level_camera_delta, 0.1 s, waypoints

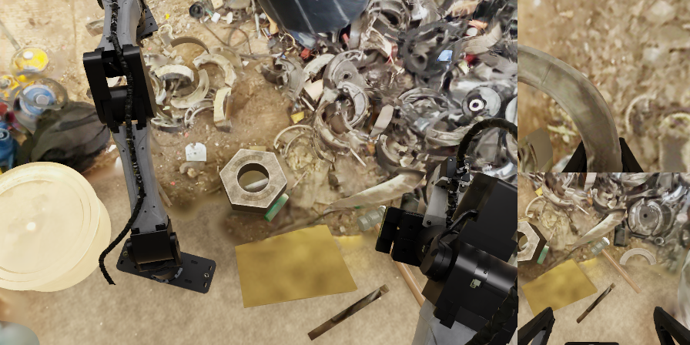R 238 628 163, 11 89 45, 97 1 -25, 93. L -310 885 730, -23 92 33, 88 4 48, 28. Camera 928, 0 93 38, 100 0 0

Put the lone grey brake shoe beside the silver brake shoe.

L509511512506507500472
